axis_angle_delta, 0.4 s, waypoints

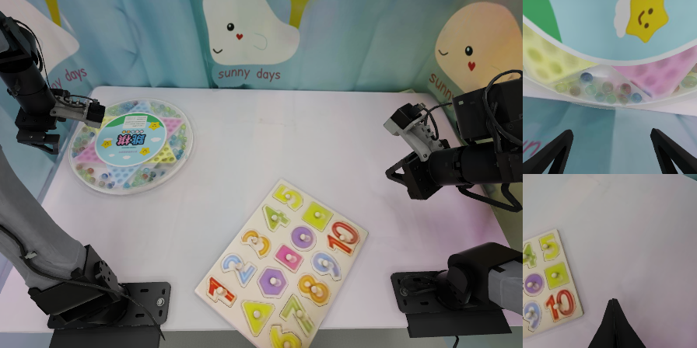R 199 -217 109, 42 32 -85, 53 -84 -5, 0. L 358 497 56, 0 21 -98, -99 -12 -3, 92. Camera -59 55 546, 52 -4 -86, -4 -100 2

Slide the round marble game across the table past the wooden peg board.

right position: 1.3 -0.6 1.2; rotation: -0.33 -0.78 -0.53 4.0
left position: -0.7 -0.4 -0.8; rotation: -0.22 0.88 -0.43 2.9
